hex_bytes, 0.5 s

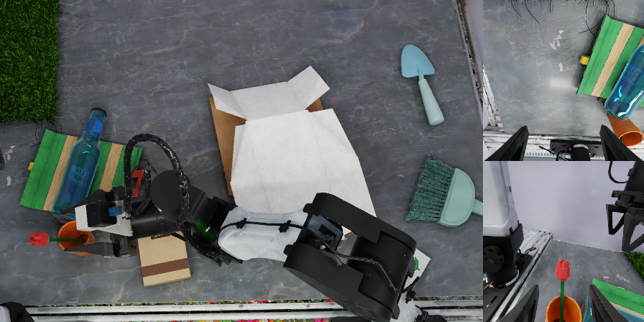R -217 711 155, -98 9 -17, -18 -12 98, 55. L -381 703 257, 0 100 0, 99 0 10, 76. Camera 850, 5 93 36, 100 -5 0

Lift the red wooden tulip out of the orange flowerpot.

80080C7F480080080068F8008008008008008002EC
